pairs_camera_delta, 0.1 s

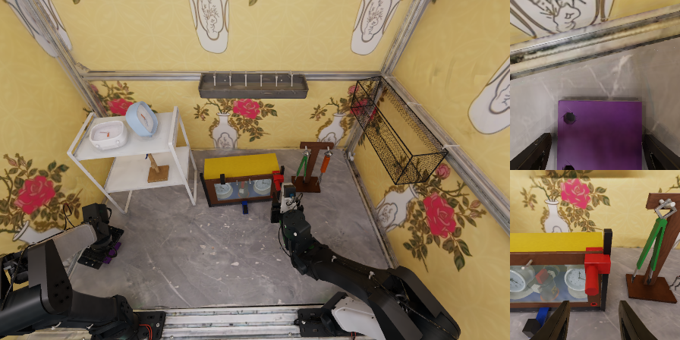R 91 89 745, -12 -63 76, 99 -8 9, 46. L -551 292 777, -46 51 73, 21 -73 65, 89. Camera 801, 1 -65 -76

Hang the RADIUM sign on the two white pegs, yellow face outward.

R: position x=+0 y=+0 z=+0 rotation rx=+0.0 ry=+0.0 rz=+0.0 grip=+1 | L: position x=+0 y=+1 z=+1 rotation rx=-0.2 ry=+0.1 rz=-0.1 grip=+1
